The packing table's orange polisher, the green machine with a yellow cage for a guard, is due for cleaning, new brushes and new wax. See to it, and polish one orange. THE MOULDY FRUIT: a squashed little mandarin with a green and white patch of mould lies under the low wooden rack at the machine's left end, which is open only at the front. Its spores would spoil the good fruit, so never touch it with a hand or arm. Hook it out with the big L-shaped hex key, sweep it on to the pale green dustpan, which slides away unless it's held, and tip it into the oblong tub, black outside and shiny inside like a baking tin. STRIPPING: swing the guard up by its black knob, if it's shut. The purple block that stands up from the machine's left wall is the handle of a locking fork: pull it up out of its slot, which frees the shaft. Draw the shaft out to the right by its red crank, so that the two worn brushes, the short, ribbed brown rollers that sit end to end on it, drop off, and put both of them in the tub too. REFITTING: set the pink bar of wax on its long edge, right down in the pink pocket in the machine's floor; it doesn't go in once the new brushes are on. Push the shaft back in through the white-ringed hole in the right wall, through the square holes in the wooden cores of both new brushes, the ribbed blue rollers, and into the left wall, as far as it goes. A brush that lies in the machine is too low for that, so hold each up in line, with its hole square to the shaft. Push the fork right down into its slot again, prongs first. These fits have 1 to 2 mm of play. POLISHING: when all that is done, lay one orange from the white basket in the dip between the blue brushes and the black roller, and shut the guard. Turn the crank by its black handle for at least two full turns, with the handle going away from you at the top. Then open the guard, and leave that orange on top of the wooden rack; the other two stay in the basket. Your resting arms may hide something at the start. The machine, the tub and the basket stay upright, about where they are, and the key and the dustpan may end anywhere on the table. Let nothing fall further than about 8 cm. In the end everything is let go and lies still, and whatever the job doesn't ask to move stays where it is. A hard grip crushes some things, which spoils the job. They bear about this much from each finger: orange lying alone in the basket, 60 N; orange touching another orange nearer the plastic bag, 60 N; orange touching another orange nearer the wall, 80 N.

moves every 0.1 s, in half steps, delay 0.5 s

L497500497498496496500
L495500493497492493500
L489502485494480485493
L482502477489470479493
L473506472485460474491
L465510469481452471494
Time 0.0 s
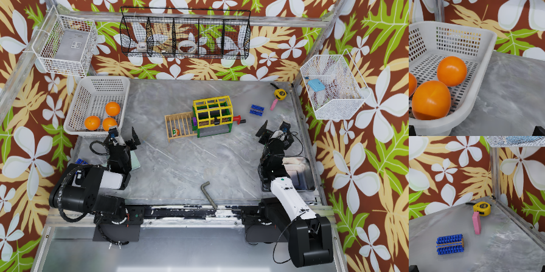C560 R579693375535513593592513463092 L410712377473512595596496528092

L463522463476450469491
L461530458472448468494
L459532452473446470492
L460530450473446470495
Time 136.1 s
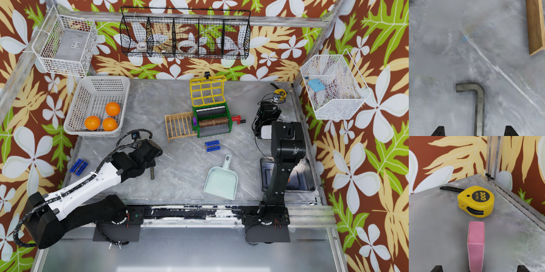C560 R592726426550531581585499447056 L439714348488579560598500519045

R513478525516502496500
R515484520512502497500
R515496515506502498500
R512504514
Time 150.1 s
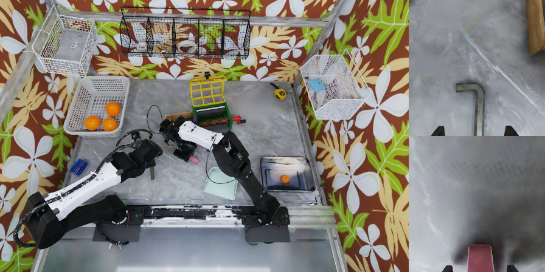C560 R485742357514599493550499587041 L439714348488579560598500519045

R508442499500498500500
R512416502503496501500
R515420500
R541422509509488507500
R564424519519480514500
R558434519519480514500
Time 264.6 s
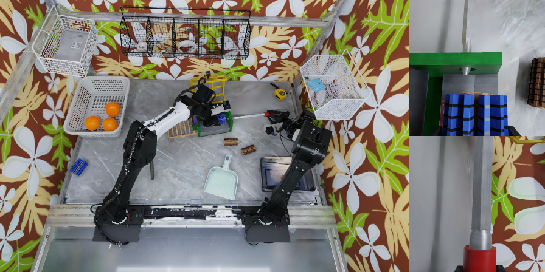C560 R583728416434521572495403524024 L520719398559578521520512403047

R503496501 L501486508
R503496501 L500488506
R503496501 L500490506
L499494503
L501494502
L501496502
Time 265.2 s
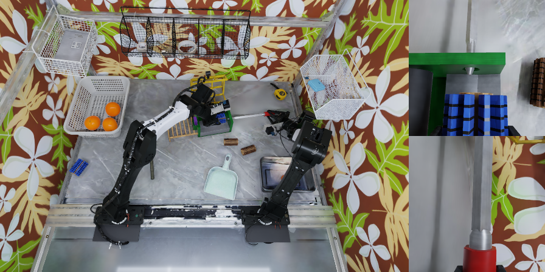C560 R583728416434521572495403524024 L520719399559577522520512403047

L501496502
L501496502
L501496502
L501496502
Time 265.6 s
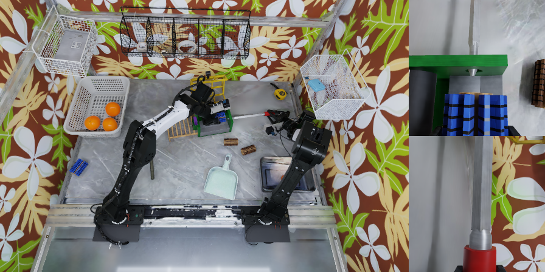C560 R583727416434521572494403523024 L520718399560577522519513403047

L501496502
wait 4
L501510502
L502518506
L504530509
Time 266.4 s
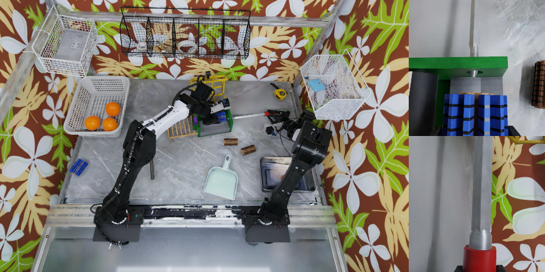C560 R583727416434521572494403523024 L520718400561576522519513403047

L505534511
L505532511
L506526508
L505524507
L503526503
L503530501
L502532499
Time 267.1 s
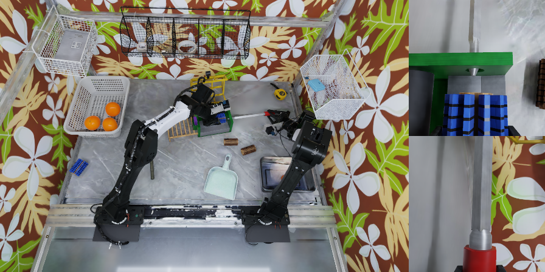C560 R583727416434521572494403523024 L520722401560577521519512403047

L502532499
L499528498
L498522496
L498518496
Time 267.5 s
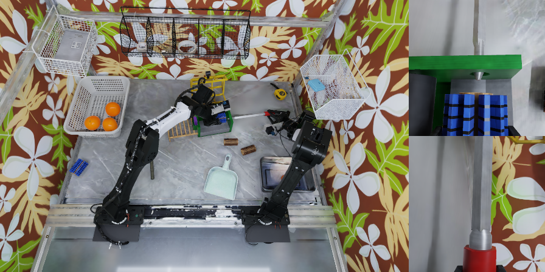C560 R583727416434521572494403523024 L521724402561576522519513403047

L498516496
L498516496
L498516496
L498516494
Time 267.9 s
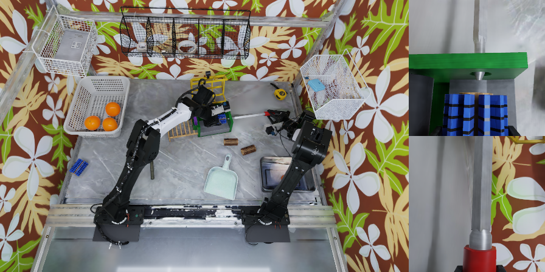C560 R583727416434521572494403523024 L521726402561576522519513403047

L498516494
L498516494
L498516494
L498516494
L498512496
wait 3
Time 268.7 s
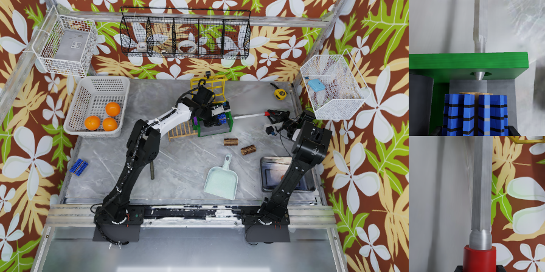C560 R583727416434521572494403523024 L521726402561576522519513403047

hold
hold
hold
hold
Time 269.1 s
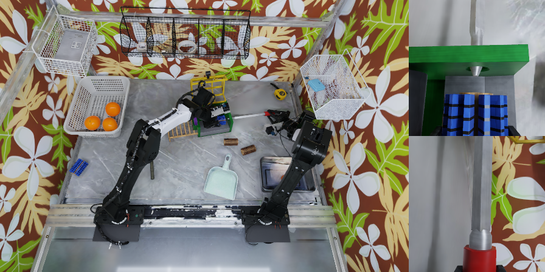C560 R583727416434521572494403523024 L521728402561576522519513403047

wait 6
R493502499
R486500497
R478500494
R469500493
R463498494
R463496494
R472496494
R476496495
R474496496
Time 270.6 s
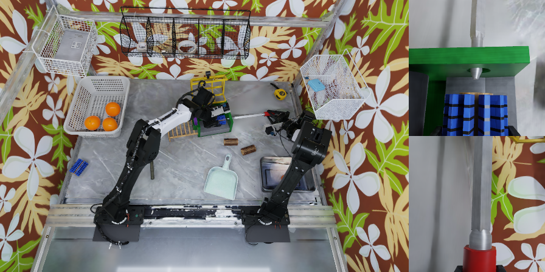C560 R582727415435521573495403524024 L521728402561576522519513403047

R468496496
R470496495
R467496494
R461496495
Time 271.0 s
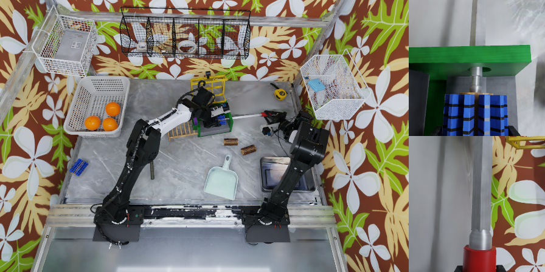C560 R579727415435522573495403524024 L521728402561576522519513403047

R462496496503494501500
R462498496503494501500
R462498496503492501500
R462498496503490501500
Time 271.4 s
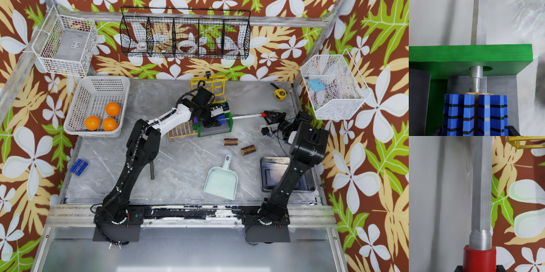C560 R578727414436522574495403524024 L521728402561576522519513403047

R462498496501490502500
R462498496501490502500
R462498496501490502500
R463498494501490502500
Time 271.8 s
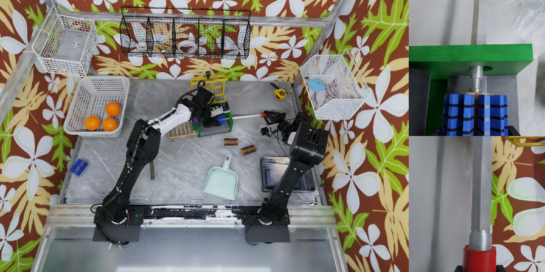C560 R578727414438522575495403524024 L521728402561576522519513403047

R463498494501488502500 L500498500
R463500494501486502500 L500496500
R461500495501486502500
R461500495501486502500
R461500495501486502500
R461500495501486502500
R463500494501486502500
R463500494501486502500
R465500493501486502500 L501496502
R465500495501486502500 L501496502
R465500495501486502500 L503494501
R467498494501488502500 L503494503
R467498494502488504500 L502494504
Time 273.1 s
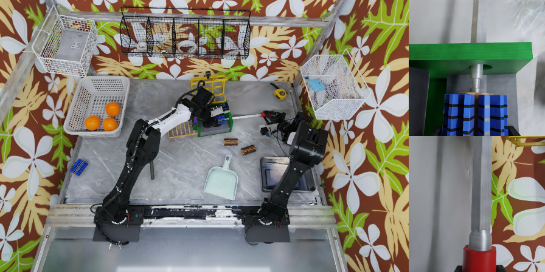C560 R578727414438522575494403523024 L520728402560577521519512403047

R467498494502488504500 L503494503
R467498494502488504500 L503494503
R467498494502488504500 L503494503
R467498494502488504500 L503494503
R467498494502488504500 L503494503
R467498494502488504500 L503494503
R467498494502488504500 L503494503
R467498494502488504500 L503494503
R467500494502488504500 L503494503
R467498494502488504500 L502494504
R467498494502488504500 L502494504
R467500494502488504500 L503494503
R467500494502488504500 L503494503
R467500494502488504500 L503494503
R467500494502488504500 L503496503
R467500494502488504500 L503494503
R467500494501488502500 L508496503
R467500494500488500500 L512496504
R469500493502488499500 L517496504
R478500494501490497500 L517502504
R495500493503494497500 L510502504
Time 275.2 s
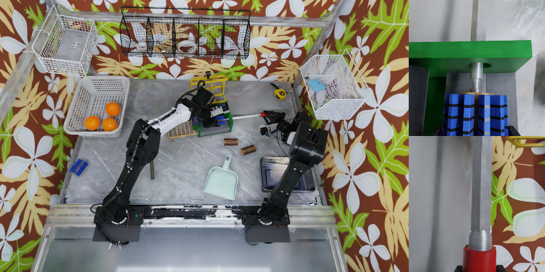C560 R578727414438522575494403523024 L520728402560577521519512403047

R500500494503496497500 L503502503
R500498496505494496500 L499502503
R500498496505496496500 L497502503
R500498496507496495500 L497502503
R500496496507496495500 L497504503
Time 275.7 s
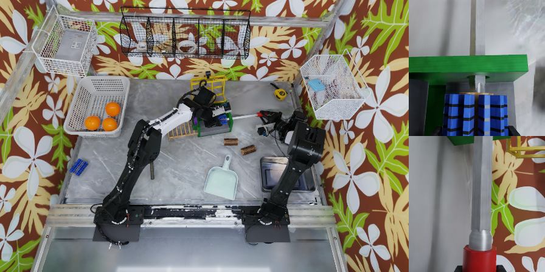C560 R573727414435522573494403525024 L523727402561576522518513403047

R500496496507496495500 L497504503
R500496496507496495500 L497504503
R500498496507496495500 L497504503
R500498496507496495500 L497504503
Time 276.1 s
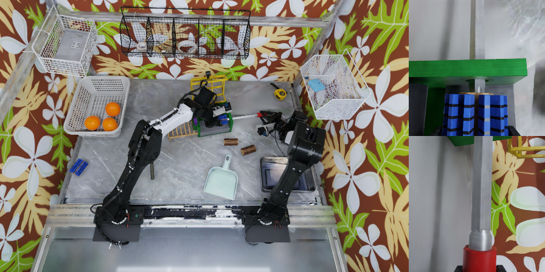C560 R573728414435523573495403525024 L523727402561576522518513403047

R500498496505496496500 L497504503
R500498496506496498500 L497502503
R500500496506496498500 L497502503
R500500496506496498500 L497502503
R500500496506496498500 L497502503
R500500496506496498500 L497502503
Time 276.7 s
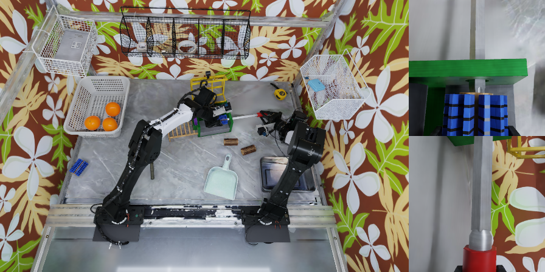C560 R573727414435523573494403525024 L523727402561576521519513403047

R500500496506496498500 L497502503
R500500494504496498500
R500502494
R498504494
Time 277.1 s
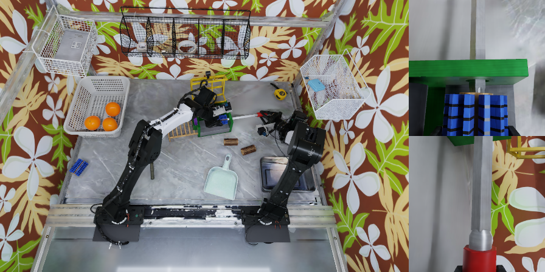C560 R573727414435522573494403524024 L523727402561576522519512403047

R498504494
R498504494
R498504494
R498504494
R498504494
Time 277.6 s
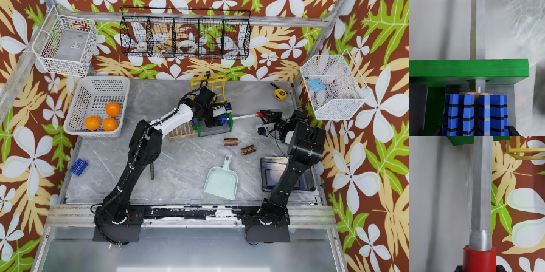C560 R573727414435522573493403523024 L523727402561576522519513403047

R498504494
R496504495
R498504494
R498506496
R498506496
R498506496
R490506498 L506500500
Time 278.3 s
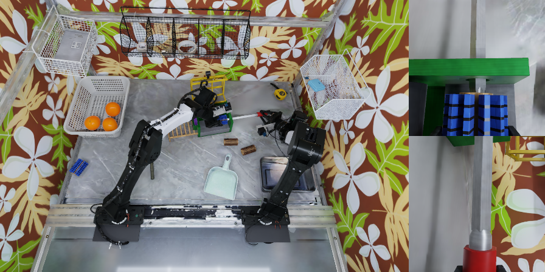C560 R573726414434521572492403522024 L523727402560577522519512403047

R483506496 L512500502
R486506497 L510500502
R481508495 L507500501
R475506497 L506500500
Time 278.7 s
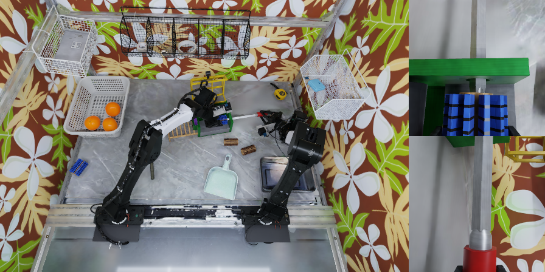C560 R573726414434521572492403521024 L523727402560577522519512403047

R473506498 L509500501
R476504499 L512498502
R476504499 L507498501
R478502500
R486502502496504500500
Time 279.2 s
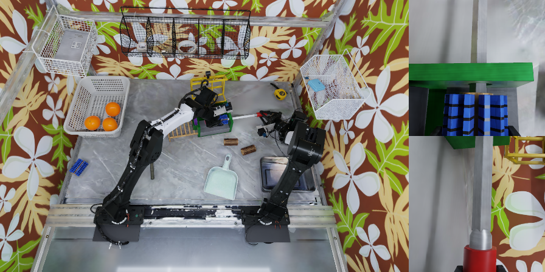C560 R573726413434521572491402520024 L524728403560577522519513403047

R490502502496504500500
R495502504496506500500
R495502504496506500500
R495502504496506500500
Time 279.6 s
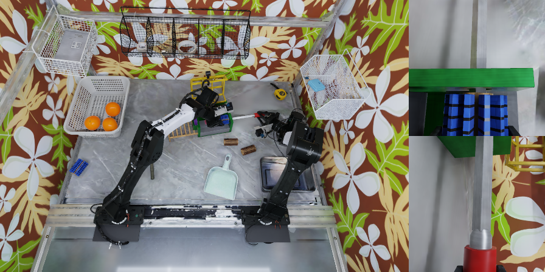C560 R569727413432521571492402520024 L525728403560577522519513403047

R495502504496506500500
R495502504496506500500
R495502504496506500500
R500502504496506502500
R504502505
R509502505
R509500507
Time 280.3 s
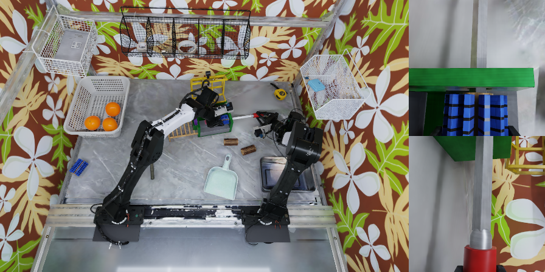C560 R568727413432521571492403521024 L525728403560577522519513403047

R509500507
R509500507
R509500507
R509500507
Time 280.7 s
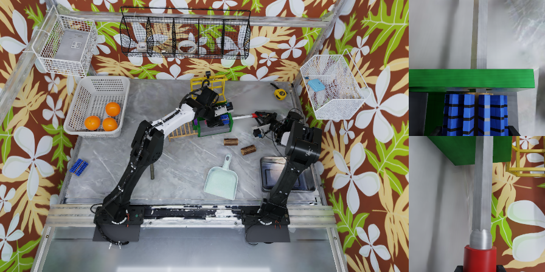C560 R567727412432521570492403522024 L525728403560577522519513403047

R509500507
R507500506
R509500505
R509500507
R508500508
R508500508
R508500508
R508500508
R507500506
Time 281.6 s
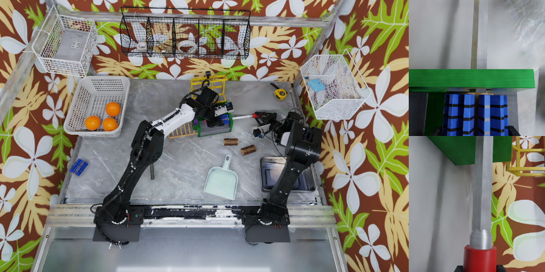C560 R567727412432521570493403523024 L525728403560577522519513403047

R507498506 L502500499500500500514
R507498506 L502500499500500500514
R507500506 L498484496500500500512
R506500504 L494472490
R506500504 L486448482
R506500504 L481424475
R506500504 L477404471
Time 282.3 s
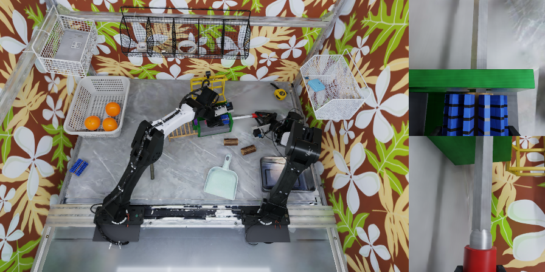C560 R567727412432521571493403523024 L525727403561576523520513403059

R506500504 L457396464497496503500
R506502504 L434400456495492504500
R506502504 L432424457493490505500
R506500504 L419460456489486509500
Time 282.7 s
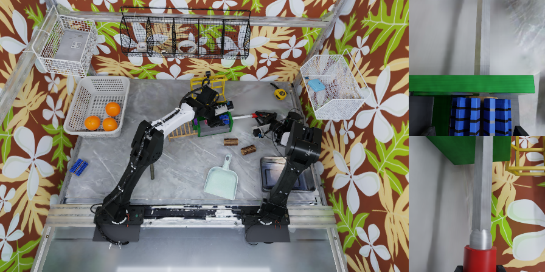C560 R567727412433521571493403522024 L525725403561576522520513403060

R506502504 L404492462488482512500
R506502504 L391510461485478515500
R506502504 L413500473489482511500
R506502504498502496500 L421484477494482507500
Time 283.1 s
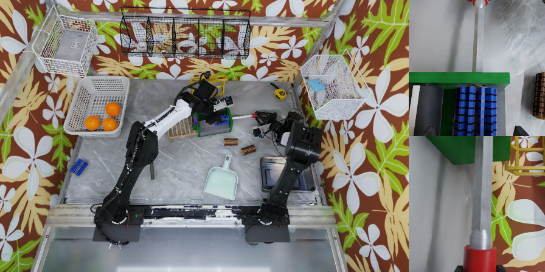C560 R567727413433521571493403522024 L521710399561575524521514403060

R508502503497502497500 L417482472494482507500
R508502503494502496500 L400490462491480510500
R508502503494502496500 L417488472494484507500
R508500503494502496500 L416490470494484507500
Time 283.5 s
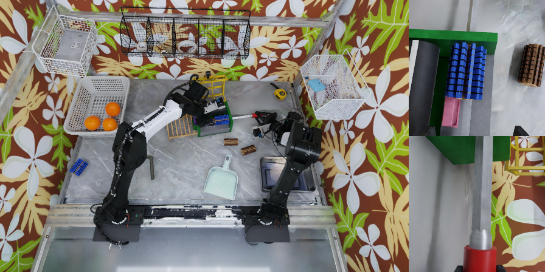C560 R567727413433521571493403522024 L508712394555580524528509404060

R510498502495502493500 L414496464492484508500
R510496502495502493500 L400500457489480511500
R509494501497502493500 L418494465490484508500
R507494501497502493500 L416494464490484508500
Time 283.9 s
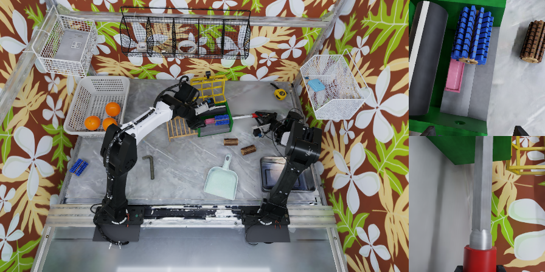C560 R567727413432522570494403525024 L497710391551582527535509407060

R507494501497502493500 L411502457489484511500
R508494503497500493500 L396510448486480512500
R508494503500500494500 L414506455488484512500
R508494503500500494500 L416502455487484510505
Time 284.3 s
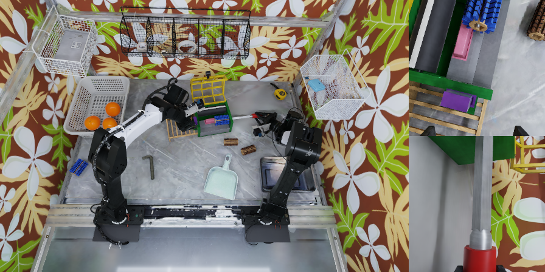C560 R567728412433525570494404529024 L486709388546584529542508410060

R507492501501500493500 L412506450487484510505
R505492502501500493500 L396512442484480513500
R505492502504500494500 L413510447486484512500
R505492502504500494500 L417508450486486512500
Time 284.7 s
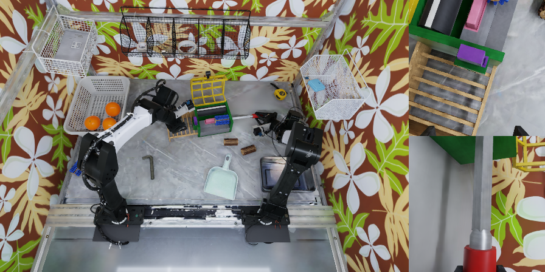C560 R567728412433527569493405531024 L475708385542586531549508413060

R505492502504500494500 L415514446485486511500
R505494502504500494500 L399518438481482512500
R505492502504500494500 L416516444485486511500
R505492502504500494500 L420512442486488512500
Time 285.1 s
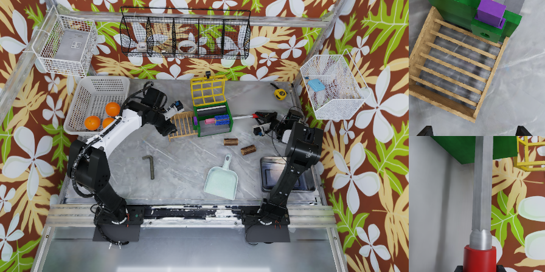C560 R567728412433528569493405532024 L463708382536587532556507417064

R505492502504500494500 L419518440486490512500
R505492502504500494500 L404522436482486514500
R505492502504500494500 L422518442483490511500
R505494502 L423518441483490511500
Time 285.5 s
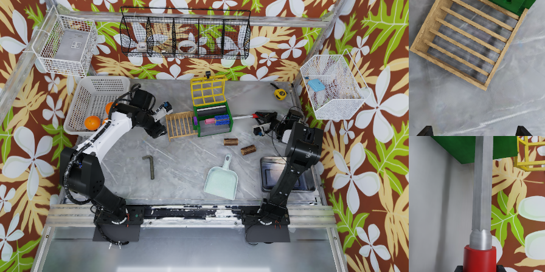C560 R567728412434528569493405532024 L451708379531589532563506423064

R503496501 L422522437483490511500
L409526432483486511500
L428522437482490510500
L430520436482492510500
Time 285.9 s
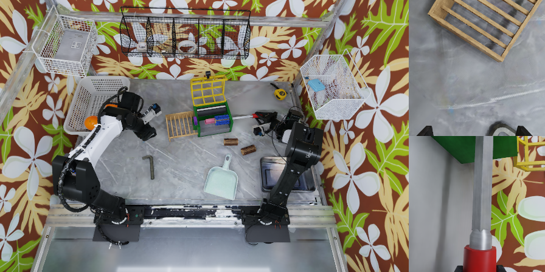C560 R568728412434528569492405531024 L440709375525591532569507428064

L428522437482492510500
L413526430480488510500
L434522434482492508500
L437520433482492508500
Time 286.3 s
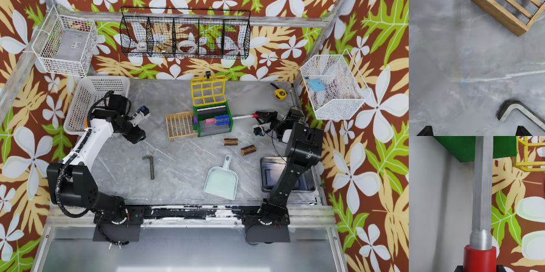C560 R568727413434528570491405530024 L428710372519593532575508434064

L435522432482492508500
L420524427482488508500
L440522434481492506500
L445522434481492506500
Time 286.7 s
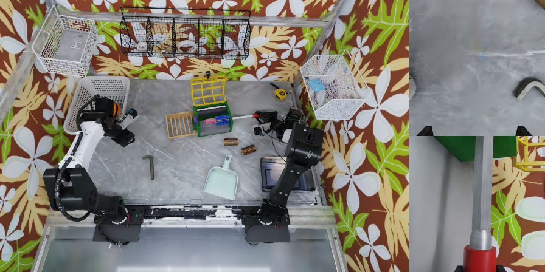C560 R568727413434529570491405530024 L415711368513594531580509440064

L442522433481492506500
L428524426481488506500
L446522433480492504500
L451524434479494502500
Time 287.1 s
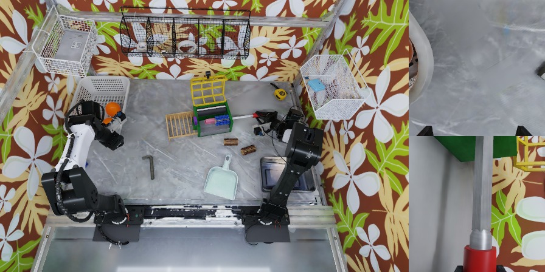C560 R568727413434529570491405530024 L403713364507595529584510447064

L449526435479492502500
L434528430477488503500
L453528439478492500500
L458526446480494500500
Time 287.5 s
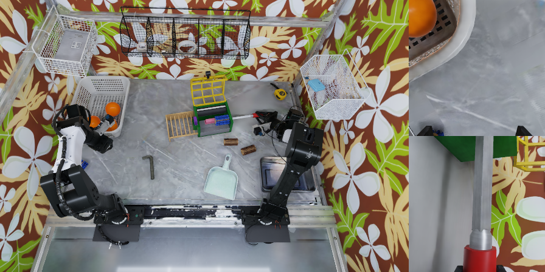C560 R568727413434529570490405530024 L391714360500596527587513453064

L460522451482496499500
L457520453485494500500
L464514461487496499500
L473512470490500498500
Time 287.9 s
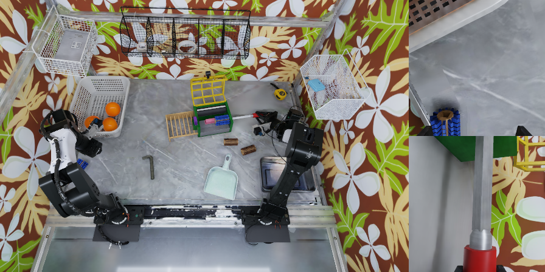C560 R568727413434529570490405530024 L380716355495597523590514459064

L479512476492502497500
L484514478492502497500
L489512479491502495500
L492510482491502495500
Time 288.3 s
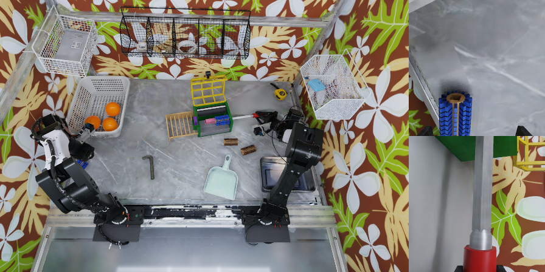C560 R568727413434529570490405530024 L372718350493598519592514463064

L496508480491502495500
L498510479493502494500
L497510477493502494500
L498510479493502494500
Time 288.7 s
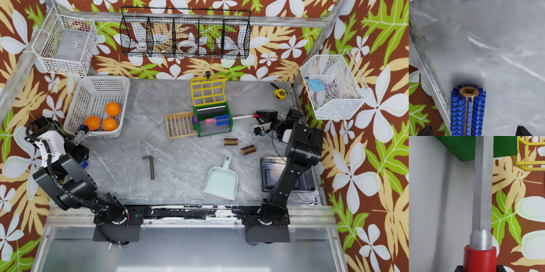C560 R568727413434529570490405530024 L367720350492598518592514463064

L505508481493502494500
L510506483493502494500
L513506479492502492500
L513506479492502492500
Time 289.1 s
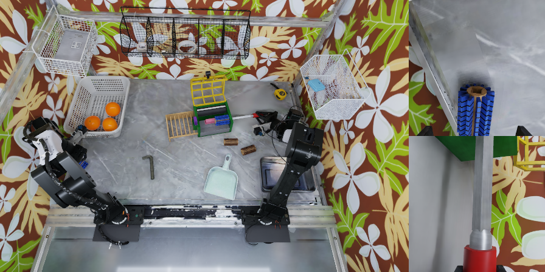C560 R568727413434529570490405530024 L365721350491598518592515463064

L513506479492502492500
L515506479492500492500
L516506480492500492500
L516506480492500492500
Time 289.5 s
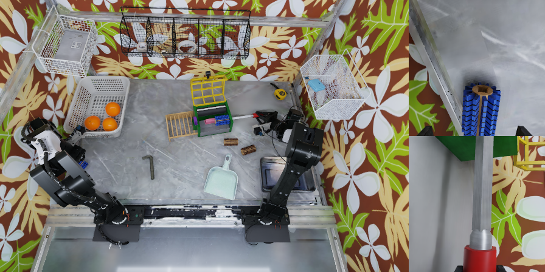C560 R568727413434529570490405530024 L363721350491598518592515463064

L515506479492500492500
L515506479492500492500
L515506479492500492500
L515506479492500492500
L515506479492500492500
L516506480492500492500
L515504483493500494500
L511504489496502495500
L509502490
L508502492
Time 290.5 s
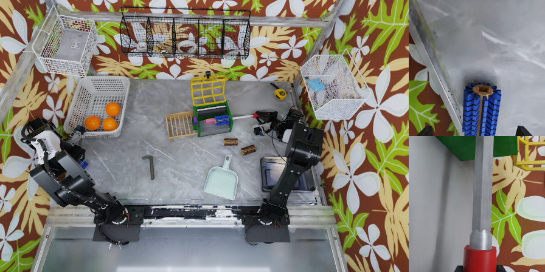C560 R568727413434529570490405530024 L364721349492598517592514463064

L508502492
L508502492
L508502492
L508502492
